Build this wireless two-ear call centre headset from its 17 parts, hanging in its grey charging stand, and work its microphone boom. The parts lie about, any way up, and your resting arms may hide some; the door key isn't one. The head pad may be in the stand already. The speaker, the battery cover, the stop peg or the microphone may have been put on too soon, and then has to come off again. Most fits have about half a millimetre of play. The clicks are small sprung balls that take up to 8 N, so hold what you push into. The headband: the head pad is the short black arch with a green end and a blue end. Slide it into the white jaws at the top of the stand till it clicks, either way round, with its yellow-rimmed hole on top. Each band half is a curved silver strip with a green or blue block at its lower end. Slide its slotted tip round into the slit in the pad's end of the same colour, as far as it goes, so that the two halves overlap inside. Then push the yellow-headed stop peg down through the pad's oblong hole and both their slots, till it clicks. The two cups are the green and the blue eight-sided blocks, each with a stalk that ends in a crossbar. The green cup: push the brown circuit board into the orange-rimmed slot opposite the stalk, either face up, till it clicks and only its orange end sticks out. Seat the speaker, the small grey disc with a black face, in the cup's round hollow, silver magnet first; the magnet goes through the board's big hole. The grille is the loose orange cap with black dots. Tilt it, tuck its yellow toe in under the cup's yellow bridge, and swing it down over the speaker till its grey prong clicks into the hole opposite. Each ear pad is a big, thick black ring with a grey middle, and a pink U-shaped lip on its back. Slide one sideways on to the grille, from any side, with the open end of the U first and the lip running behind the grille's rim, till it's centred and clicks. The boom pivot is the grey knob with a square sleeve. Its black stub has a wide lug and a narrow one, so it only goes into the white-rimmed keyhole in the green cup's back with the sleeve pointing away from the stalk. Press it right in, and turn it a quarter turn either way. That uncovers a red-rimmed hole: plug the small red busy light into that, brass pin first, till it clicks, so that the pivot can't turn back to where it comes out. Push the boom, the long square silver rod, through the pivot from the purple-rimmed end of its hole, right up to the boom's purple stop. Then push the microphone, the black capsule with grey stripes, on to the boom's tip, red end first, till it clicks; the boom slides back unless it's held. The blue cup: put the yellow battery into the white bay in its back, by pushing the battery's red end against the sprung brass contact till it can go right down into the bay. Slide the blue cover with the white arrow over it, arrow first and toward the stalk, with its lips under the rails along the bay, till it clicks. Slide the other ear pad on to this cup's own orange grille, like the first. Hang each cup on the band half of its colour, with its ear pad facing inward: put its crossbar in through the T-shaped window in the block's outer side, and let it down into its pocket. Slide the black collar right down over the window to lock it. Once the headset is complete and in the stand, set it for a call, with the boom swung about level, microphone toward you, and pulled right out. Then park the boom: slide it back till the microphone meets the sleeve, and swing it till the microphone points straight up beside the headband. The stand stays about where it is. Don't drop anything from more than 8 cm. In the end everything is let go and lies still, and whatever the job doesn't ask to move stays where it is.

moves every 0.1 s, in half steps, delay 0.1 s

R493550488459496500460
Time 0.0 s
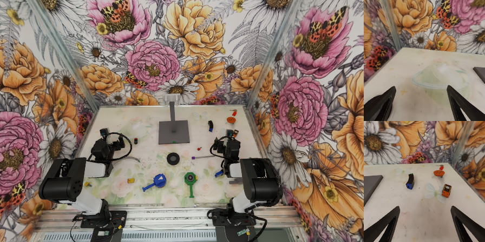C550 R567701380508534594600501491096 L402694385484525595598496517095

R485598479418494500460
R476582502398490501473
R468550521395488500493
R462532526390486501500
R460536514380486502500
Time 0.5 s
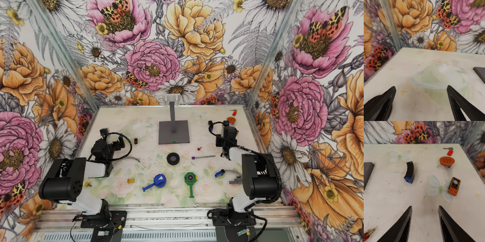C550 R564704392505570571600499495051 L402694385484525595598496517095

R462532513380486502500
R463520515385486501500
R465506549416488501500
R467498573446490503500
R476514543466492502500
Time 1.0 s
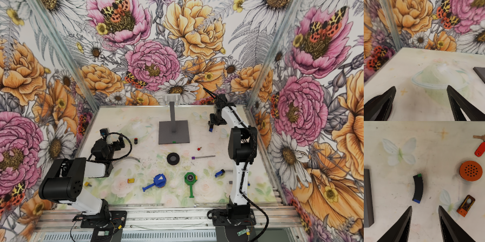C550 R558700418500594535600500501051 L402694385484525595598496517095

R485534507477494500500
R491540464476496499500
R492528468482496499500
R491522479486496499500
R492520481487496500500
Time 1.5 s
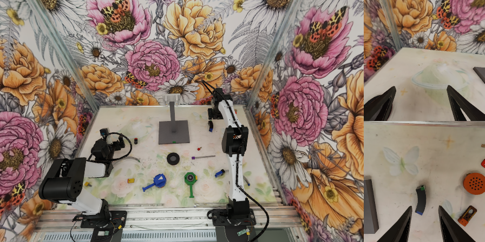C550 R557702421499596529600500502051 L402694385484525595598496517095

R492518483489496499500
R491514486492496499500
R492510491494496499500
R493504495
hold
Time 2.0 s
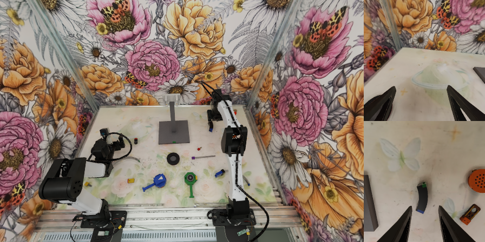C550 R556704419499597525600500503051 L402694385484525595598496517095

hold
hold
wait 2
R499518511506500501500
R495534519508500501500
R496540521508500501500
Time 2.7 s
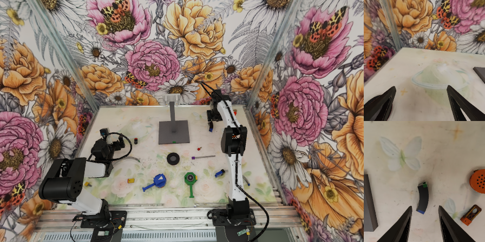C550 R556707419499597525600500504051 L402694385484525595598496517095

R495530517508500501500
R495520517508500501500
R496522508
R497518505503500500500
R497514503
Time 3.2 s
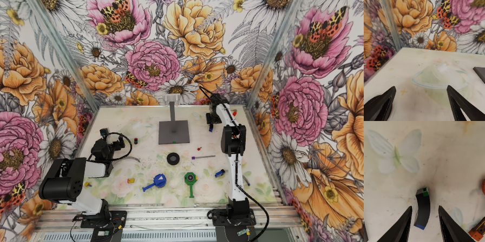C550 R555713420499597526600500504051 L402694385484525595598496517095

R498512501
R497518497498500501500
R498522494
R499520496497500500500
R499518496
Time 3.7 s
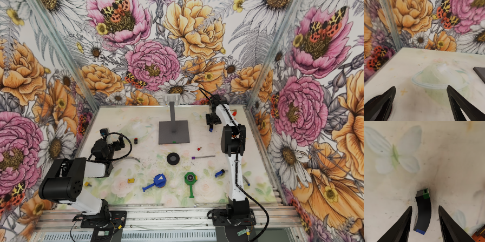C550 R555714420499597526600500504051 L402694385484525595598496517095

R501518494
R501516494
R499514496
R499514496
R499514496
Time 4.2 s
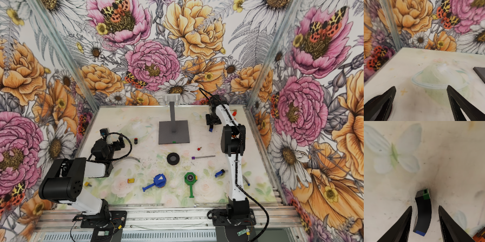C550 R555715420499597526600500504051 L402694385484525595598496517095

R499512496
R500506497
hold
hold
R501498502500500500460
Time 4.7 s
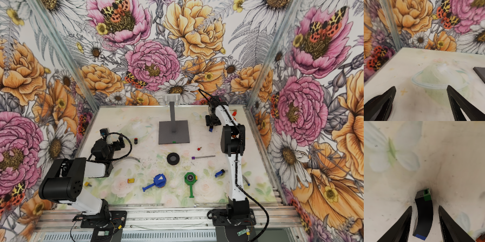C550 R555717420499597525600500504041 L402694385484525595598496517095

R500498500500500500460
R500498500500500500469
R500498500500500500477
R500498500500500500477
R500498500500500500477
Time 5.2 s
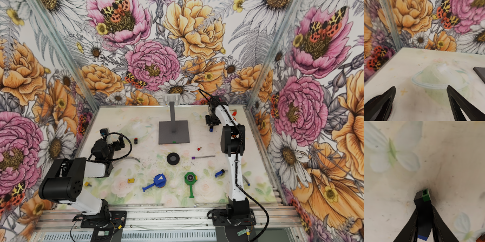C550 R555717420499597525600500504024 L402694385484525595598496517095

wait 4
R503466516507494497490 L527510489484514500500
R502434532515488493490 L551520477470526501500
R488394517531468485490 L579482474473540501500
R475370492544450475490 L600442478480548501500
R456364443546434465490 L610408483488552502500
R442332441561426461490 L613398483490554500500
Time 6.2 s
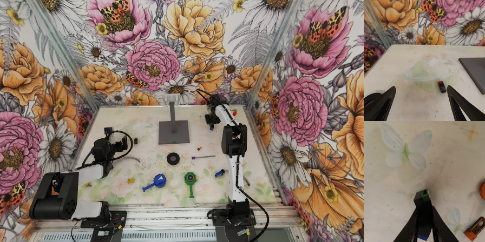C550 R552708414500595531597492524024 L415686382503534594600497498095

R434318450574422458490 L609404479490554500500
R435326452577424456490 L609410476488554502500
R435340455578428453490 L611410472488554502500
R434348456576432451490 L610402470491556502500
R427346461579436449490 L609398469493556501500
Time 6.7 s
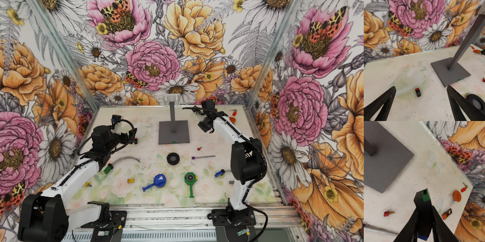C550 R537683398497578562567456559024 L436664380533535588594497466095

R423340465584440448490 L607394467496554501500
R415336468588446450490 L609394469497554500500
R412332468592450451490 L607398473496552501500
R408332472594458454490 L592410477497546500500
R405332474597464458490 L582416477499540498500
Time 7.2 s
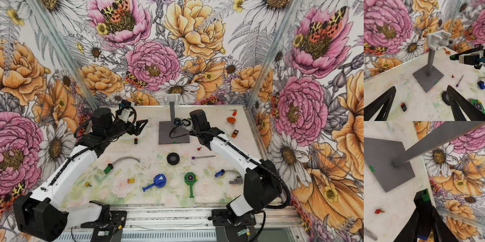C550 R516661387483548586520416550024 L456640377559533574579497438095

R401338480593470463490 L562434481500532500500
R400346481591476470490 L548444487502524499500
R407376490576482480490 L529464492502516499500
R412416502560486485490 L517478492502510499500
R449448526538496493490 L509486492502506499500
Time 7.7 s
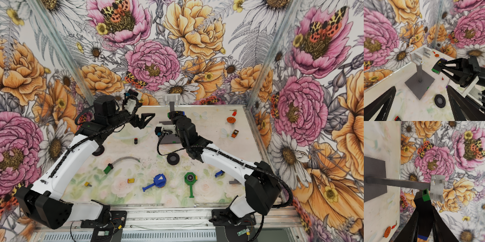C550 R490646383466514593488401511024 L464631376568532566571497429095

R480450542525504503490 L509486492503506500500
R502432534520506512490 L508484494504506499500
R509422521519506518490 L508484494504506499500
R513430510518506516490 L506484495504506499500
R511440507514504514490 L506484495
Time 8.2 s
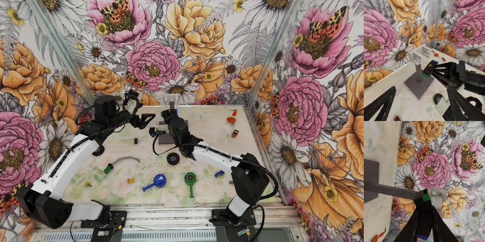C550 R487646387466512594485401507024 L464630376569532565570497428095

R511444507514504514490 L505488496
R511444507514504514490 L503494497
R509450505513504513490
R510462502510504510490
R507476499505502506490
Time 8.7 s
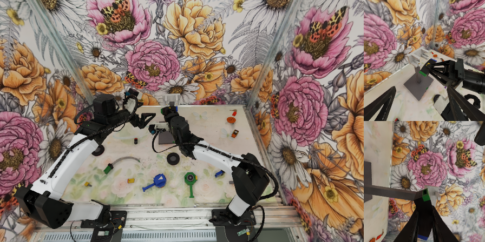C550 R488641388467506594490401502024 L465629375570531565568498427095

R506486498
R506490498
R503492497
R503492497
R502494496
R500496497
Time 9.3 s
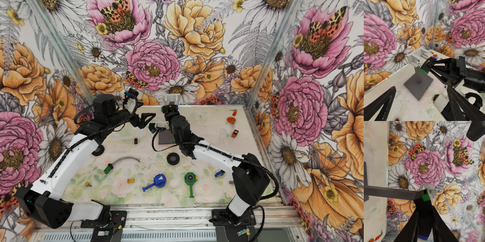C550 R488639388468504595491400501024 L465629375570531565568498427095

R502502499
R500506500
R500506500
R499506498
R500506500
R500506500
R500506500
hold
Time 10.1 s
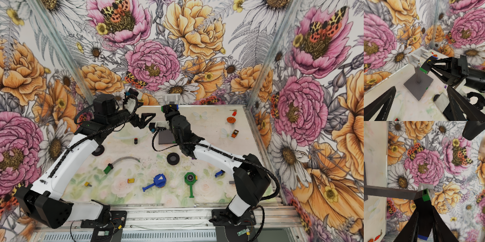C550 R488639387468504595491400501024 L465629375570531565568498427095

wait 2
R503498503501502507490
R508494507500502516490
R512492508500504516490
R513492510501504514490
R508492509502502512490
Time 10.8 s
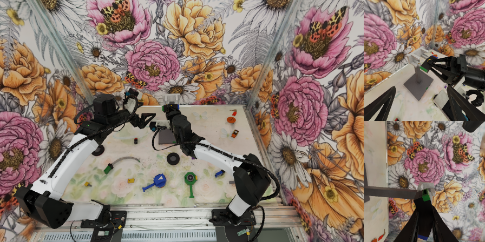C550 R490639389469504595496400503024 L465629375570531565568498427095

R503492507503502507490
R499494506
R498494507
R497494505
R497496505
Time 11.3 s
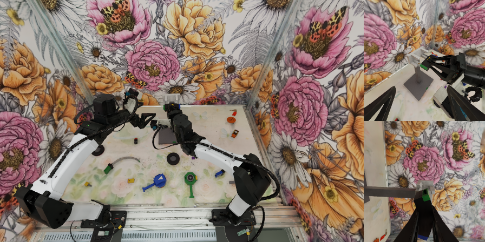C550 R491639389470503595498400503024 L465629375570531565568498427095

R495496507
R495496507
R497498505
R495500504
R495504504
R495506504
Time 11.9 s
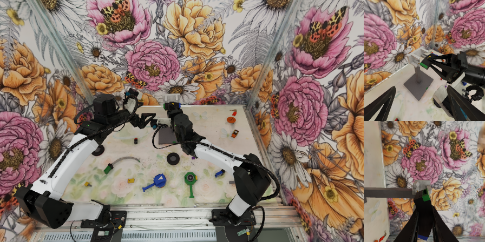C550 R491637389470500595501400500024 L465629375570531565568498427095

R497508503
R498508501
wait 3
R498502501
R498504504
R497502505
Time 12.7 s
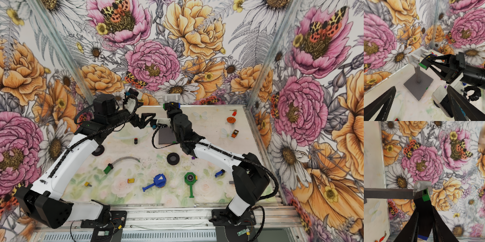C550 R491638390470501595500400501024 L465629375570531565568498427095

R498500507
R498498507
R498500504
R497502503499498498490
hold
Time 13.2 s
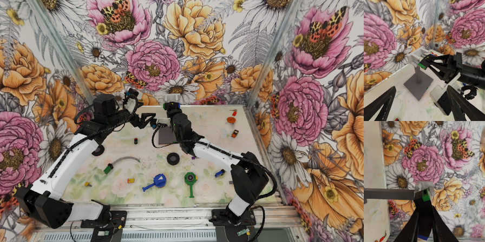C550 R490639391471502596500400501024 L465629375570531565568498427095

R498494501
R498492501
R500492503
hold
R501506502
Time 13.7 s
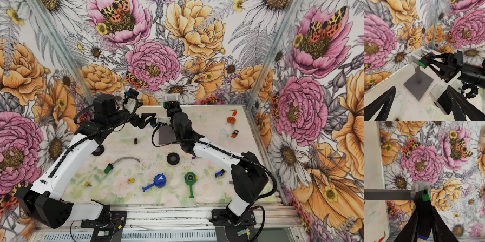C550 R491637392471500596501400500024 L465629376570531565569498427095

R501512502
R498516501
R497520503
R496518501
R496516501
R497506500
